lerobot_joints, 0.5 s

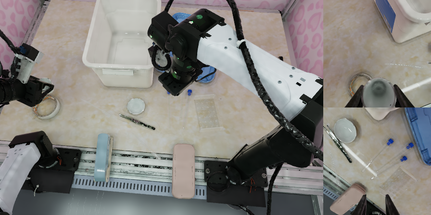R joints 47 90 84 -78 0 -1, 203 -92 173, 7 7 -100, 74 -68 0, 29. L joints 18 36 44 -64 21 31, 183 298 175, 60 -18 -78, -34 -94 -4, 43. Camera -99 -71 704, 41 3 -91, 8 -100 0
{"right_j1.pos": 46.9, "right_j2.pos": 90.2, "right_j3.pos": 84.3, "right_j4.pos": -78.1, "right_j5.pos": 0.1, "right_j6.pos": -1.0, "right_grip.pos": 30, "left_j1.pos": 17.7, "left_j2.pos": 36.1, "left_j3.pos": 44.1, "left_j4.pos": -63.9, "left_j5.pos": 20.8, "left_j6.pos": 31.0, "left_grip.pos": 46}

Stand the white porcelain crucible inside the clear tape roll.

{"right_j1.pos": 64.0, "right_j2.pos": 101.8, "right_j3.pos": 79.1, "right_j4.pos": -66.0, "right_j5.pos": 0.7, "right_j6.pos": -2.4, "right_grip.pos": 30, "left_j1.pos": 54.5, "left_j2.pos": 51.9, "left_j3.pos": 32.7, "left_j4.pos": -64.2, "left_j5.pos": 39.9, "left_j6.pos": 79.9, "left_grip.pos": 0}
